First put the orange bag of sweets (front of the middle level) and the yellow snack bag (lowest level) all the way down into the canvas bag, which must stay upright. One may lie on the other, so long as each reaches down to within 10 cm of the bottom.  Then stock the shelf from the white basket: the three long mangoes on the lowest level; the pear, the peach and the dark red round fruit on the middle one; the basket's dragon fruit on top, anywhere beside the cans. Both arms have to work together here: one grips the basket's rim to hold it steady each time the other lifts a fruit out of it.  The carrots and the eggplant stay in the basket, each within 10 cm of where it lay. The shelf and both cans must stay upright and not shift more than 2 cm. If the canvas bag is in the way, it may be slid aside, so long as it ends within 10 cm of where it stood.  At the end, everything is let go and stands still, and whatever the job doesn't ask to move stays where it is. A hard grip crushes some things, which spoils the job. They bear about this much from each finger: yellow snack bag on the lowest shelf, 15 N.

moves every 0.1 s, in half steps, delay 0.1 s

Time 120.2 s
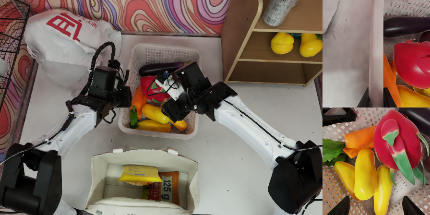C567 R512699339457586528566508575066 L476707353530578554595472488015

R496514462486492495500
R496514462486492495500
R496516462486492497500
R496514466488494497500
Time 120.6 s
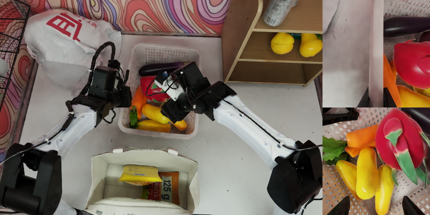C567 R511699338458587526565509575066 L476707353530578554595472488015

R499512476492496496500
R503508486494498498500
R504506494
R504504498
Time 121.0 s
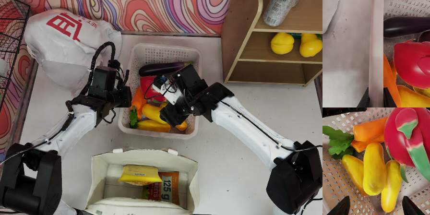C567 R510700334458588521563512577066 L476707353530578554595472488015

R504504502
R504504502
R504504502
R502504502
R502504500
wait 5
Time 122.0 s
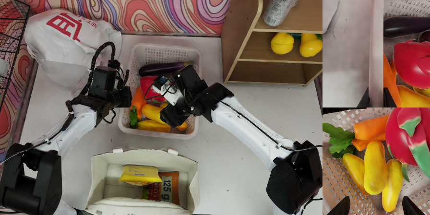C567 R510701334458589520563512577066 L476707353530578554595472488015

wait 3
R484518509502502502500
R471538516502504506500
R469550516500506504500
R468552510
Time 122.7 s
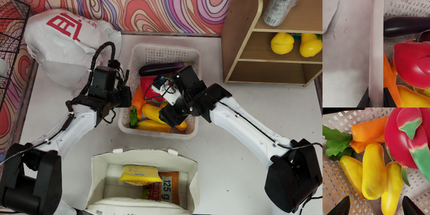C567 R509704335457588521563513576066 L476707353530578554595472488015

R468540508
R471530512
R476532509502502502500
R480538507
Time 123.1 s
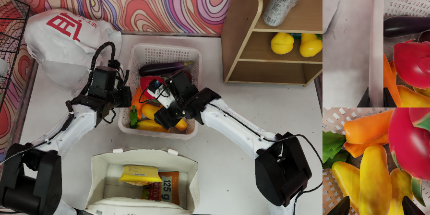C567 R505712336457588520564514576066 L476707353530578554595472488015

R486528503
R488514501
R492504500500502500495
R492504500500502498495
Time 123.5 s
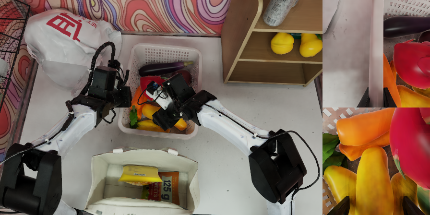C567 R504716337457588520563514576065 L476707353530578554595472488015

R494504498498502498490
R494504498498502498490
R494500500500502498490
R496498502500502498490
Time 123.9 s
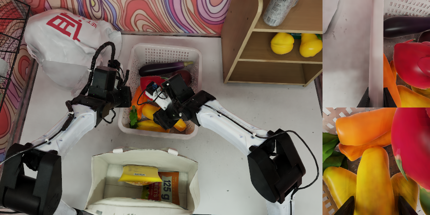C567 R504716336457588520564514576053 L476707353530578554595472488015

R498496504500502500490
R500496504500502500490
R502496502500502500490
R502496504500500500490
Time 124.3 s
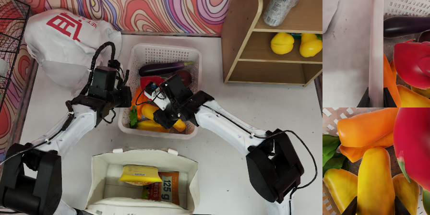C567 R503717336457588520564514576040 L476707353530578554595472488015

R502496502500500500490
R502496502502500500495
R502498502502500500495
R508484496498500496495
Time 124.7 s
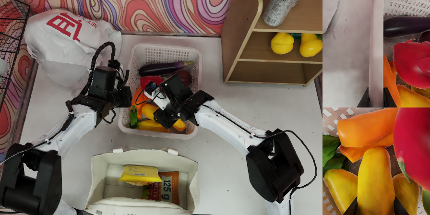C567 R503717336457588520564514575038 L476707353530578554595472488015

R513470487494500494505
R519448479492500492500
R525430473487500491500
R510394491498500500500
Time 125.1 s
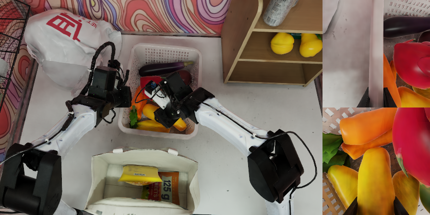C567 R504714335460590517565515575038 L476707353530578554595472488015

R491360513511500509500
R491384513513498511500
R498420502508498508500
R509458489
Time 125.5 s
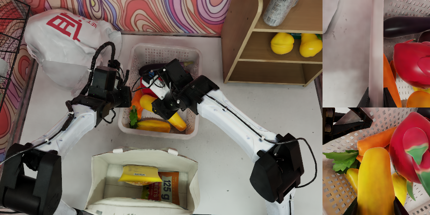C567 R502700338458589519565514575038 L476707353530578554595472488015

R509472489
R506468494
R502466496506500506500
R500466498506500506500
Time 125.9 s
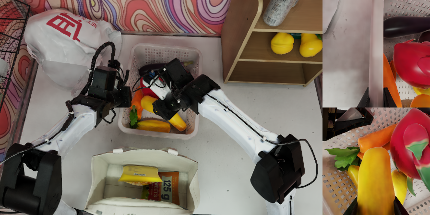C567 R503700336460590518565514575038 L476707353530578554595472488015

R500472498506500504500
R502488500
R500506500
R500512500
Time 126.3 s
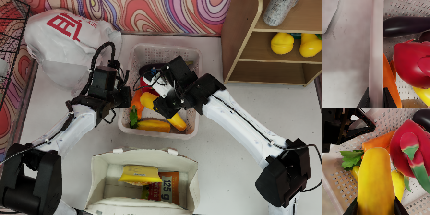C567 R503694336457588521564513575038 L476707353530578554595472488015

R500512500
R500512500
R500512500
R500512500
R500510500
R500510500
R498508500
R498506500
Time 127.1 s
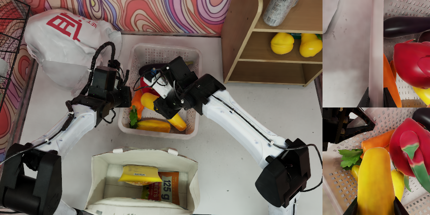C567 R504695336458588521565513575038 L476707353530578554595472488015

R498504502
R498504502
R498504502
R498504500
R498504500
R498504500
R498504500
R498504500
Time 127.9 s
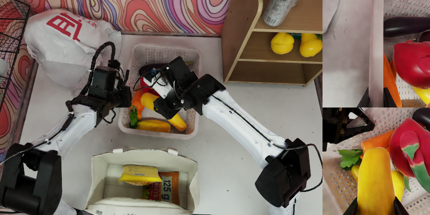C567 R503695336458588521565513575038 L476707353530578554595472488015

hold
hold
hold
hold
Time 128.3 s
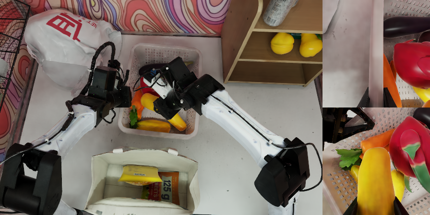C567 R503696336458589520565513575038 L476707353530578554595472488015

R526488509512496495500
R553480517523492487500
R579472520531492482500
R591448521535492484500
R600428531541494488500
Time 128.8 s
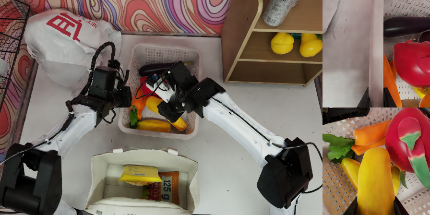C567 R511699336465591524562503579038 L476707353530578554595472488015

R598424533543494488500
R596434531541494486500
R594444529539494484500
R596448529539494482500
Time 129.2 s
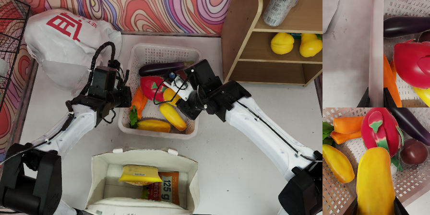C567 R523692340470588537560487579038 L476707353530578554595472488015

R598450529539494482500
R598448531539494482500
R596450533539494482500
R596456533539494480500
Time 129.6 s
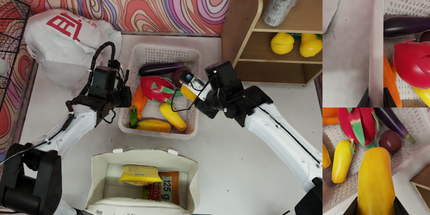C567 R538689343477584548556471578038 L476707353530578554595472488015

R596462531539494478500
R596468529537494476500
R596468531537496476500
R594470533537496476500
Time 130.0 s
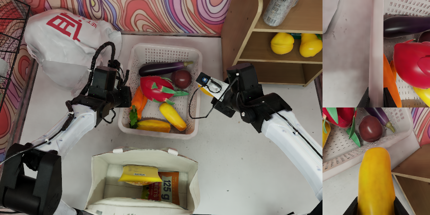C567 R552688346484580558550456574038 L476707353530578554595472488015

R594472533537496474500
R594472531537496474500
R594472531537496474500
R594470531537496474500
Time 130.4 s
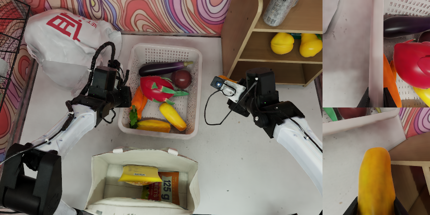C567 R566691349493574566542442570038 L476707353530578554595472488015

R594468533537496472500
R592466533539496472500
R592466531539496472500
R592466531538496470500
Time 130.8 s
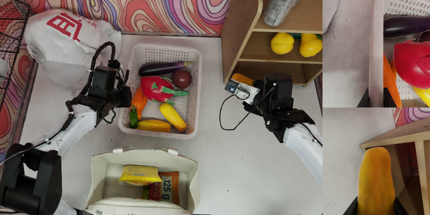C567 R580693352501568574533430563038 L476707353530578554595472488015

R592462531538496470500
R588462533538494470500
R586468532536492470500
R584476532534492470500
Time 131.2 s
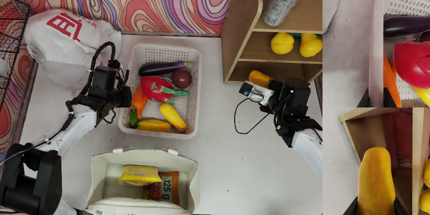C567 R595693355510557581523419554038 L476707353530578554595472488015

R584486532532492470500
R584490530530492470500
R584488530532494470500
R580486532530494470500
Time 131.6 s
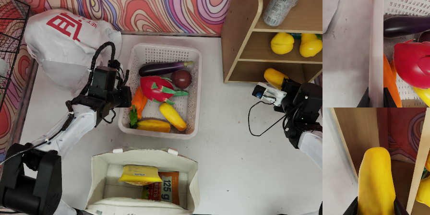C567 R609697358516548586511412547038 L476707353530578554595472488015

R578486532531494472500
R574490536527494475500
R572490540525496477500
R565494551521498481500
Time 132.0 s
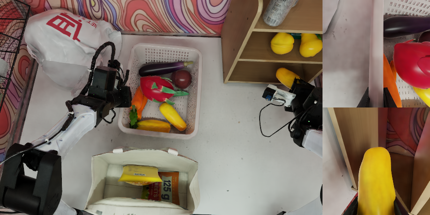C567 R622703362520541589502409541038 L476707353530578554595472488015

R559490563519500485500
R546480572519500489500
R532476572518498491500
R524474569516498493500
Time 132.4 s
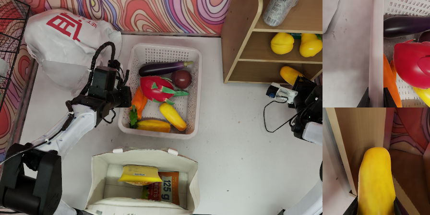C567 R629709369522539589498408540038 L476707353530578554595472488015

R518474567514498493500
R515478563512498495500
R517484557510500495500
R513488553508500498500
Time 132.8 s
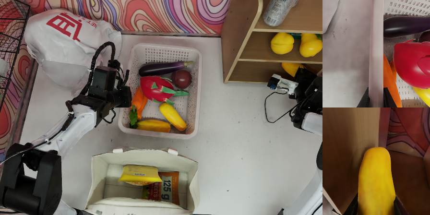C567 R632710379523535591496407537038 L476707353530578554595472488015

R508492548506500498500
R506490536
R506488532
R505490528
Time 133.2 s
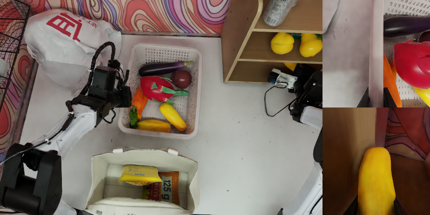C567 R633711385522533592496407535038 L476707353530578554595472488015

R508492530
R505492522
R505492520
R505492522
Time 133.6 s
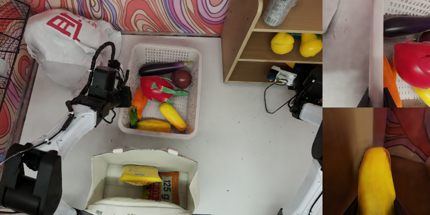C567 R634711388522533592495406535038 L476707353530578554595472488015

R505490526
R505492526504500500500
R505492518
R505492512
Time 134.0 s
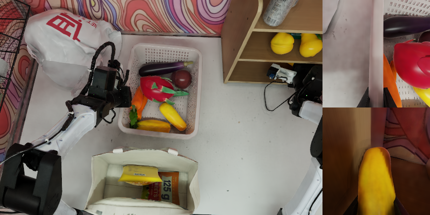C567 R634712391522532592495406534038 L476707353530578554595472488015

R505490510
R505490510
R504490508
R502490506502502500520
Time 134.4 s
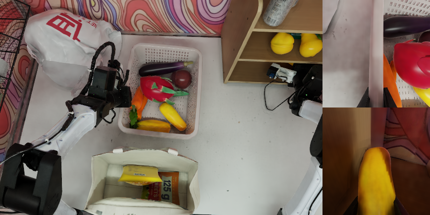C567 R634712391522532592495406534038 L476707353530578554595472488015

R502492504502502500520
R502492504502502500512
R500494502
R500496502
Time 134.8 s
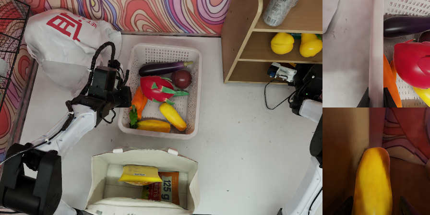C567 R635711392522532592495406534057 L476707353530578554595472488015

hold
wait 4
R495490486504500498500
R493484474506498498500
R488482453506500498500
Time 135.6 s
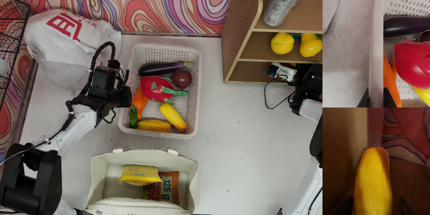C567 R635711392523532592495406534057 L476707353530578554595472488015

R487476437
R480460429504502502500
R476462425502504504500
R462462428498506508500
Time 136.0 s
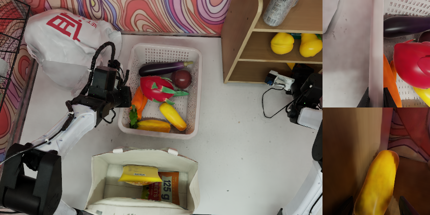C567 R632714382522534591497407536057 L476707353530578554595472488015

R450460430497508510500
R437458441493506512500
R431466444489506515500
R431472452487506515500
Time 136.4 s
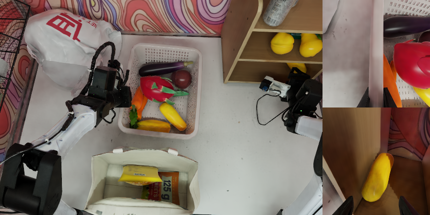C567 R623709374522538590502408538057 L476707353530578554595472488015

R431480454485506515500
R442488457485506513500
R452494458485506511500
R462498458485508511500
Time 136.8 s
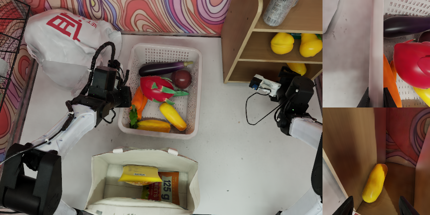C567 R610703371520542589507409542057 L476707353530578554595472488015

R466502460483508511500
R466500460485506511500
R464496462484506509500
R464494464484506509500
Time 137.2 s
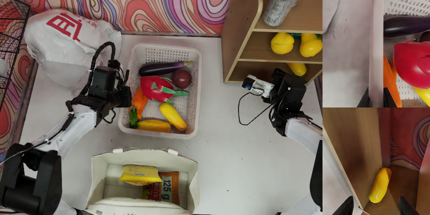C567 R603703368519549585512413547057 L476707353530578554595472488015

R464494464485508511500
R458490462483510513507
R452480464483510515507
R440468467485510515508
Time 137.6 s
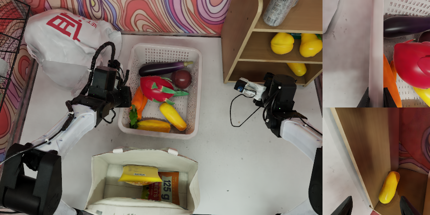C567 R594705364517558580519419555063 L476707353530578554595472488015

R432462467485510517505
R430464468485510517507
R432466465483510517505
R434468465481510517507
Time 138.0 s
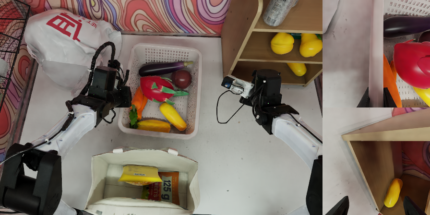C567 R582700363513563576525423559070 L476707353530578554595472488015

R436466465481510515505
R436464465483510515506
R436470465481510515500
R436478463479510515507
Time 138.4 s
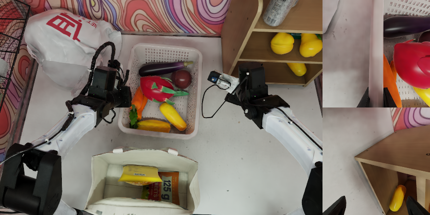C567 R568694361509569572532429563078 L476707353530578554595472488015

R436482465479510513505
R436494467477510513507
R436504465475510511500
R436506467475510511500
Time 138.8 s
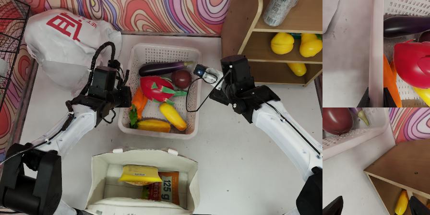C567 R554687359503572569540436566086 L476707353530578554595472488015

R434504469477508511500
R432508471479508511500
R433514473481508511500
R433522473481508511500
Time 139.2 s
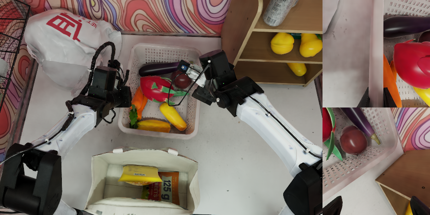C567 R540685358498577564545444569087 L476707353530578554595472488015

R431528474480508509500
R433532473480508509500
R431532474480508509500
R433534473482506509500
